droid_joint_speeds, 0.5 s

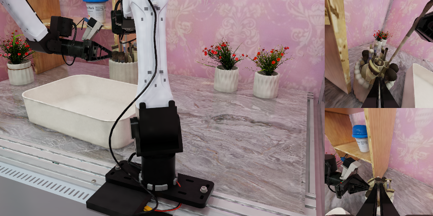R joints 35 104 69 25 -1 0, 456 20 243, 79 58 -20, 59 -80 -1, 6. L joints -8 119 61 42 55 -4, 468 96 132, 42 -89 -16, -84 -45 30, 4. Camera -438 -509 378, 84 38 -39, 41 -91 0

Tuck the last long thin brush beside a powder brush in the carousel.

[0.00, 0.15, -0.10, 0.26, 0.00, 0.00, 1.00, 0.00, 0.00, 0.00, 0.00, 0.00, 0.00, 0.95]
